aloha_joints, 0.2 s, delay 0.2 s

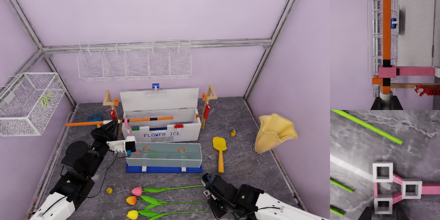R joints 49 51 21 -47 5 20, 111 -202 17, 21 12 -97, 47 -88 -1, 31. L joints -21 52 34 18 -1 90, 329 179 309, 94 -34 0, 0 0 -100, 14. Camera -62 11 809, 67 -3 -74, -5 -100 -1
[-0.358, 0.907, 0.600, 0.320, -0.021, 1.569, 0.15, 0.850, 0.889, 0.365, -0.818, 0.086, 0.346, 0.34]

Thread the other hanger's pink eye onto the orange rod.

[-0.358, 0.907, 0.600, 0.320, -0.021, 1.569, 0.00, 0.853, 0.899, 0.366, -0.802, 0.084, 0.344, 0.35]
